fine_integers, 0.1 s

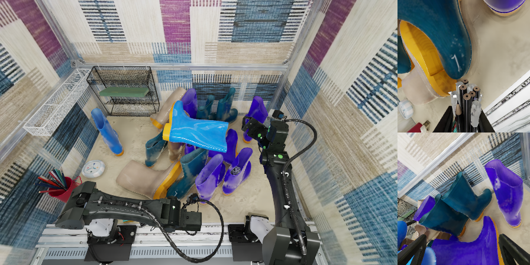R 377 -319 320, 96 13 -26, -5 -82 -57, 93. L 84 37 122, 51 10 -85, -73 -47 -50, 27. Camera -133 -68 868, 64 -1 -77, -1 -100 1
37673,-31875,31985,-21197,5394,-15572,9260,8371,3704,12214,-23530,13653,-5748,2717

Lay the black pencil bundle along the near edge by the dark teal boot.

37675,-31873,32010,-21192,5387,-15580,9260,6582,641,10710,-23049,15428,-3810,2156
